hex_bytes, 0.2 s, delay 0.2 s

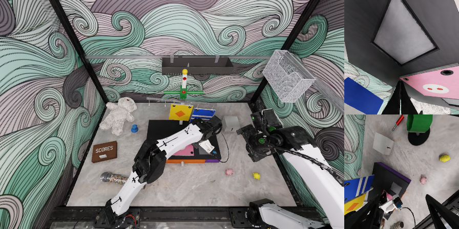R 328 565 310, 3 90 43, 39 38 -84, 96. L 133 697 408, -1 91 41, -72 28 -64, 0. Camera 792, 0 76 65, 100 0 0

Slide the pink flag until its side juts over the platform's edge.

8037F97FF80080080001281380A82E8028007FEFFF
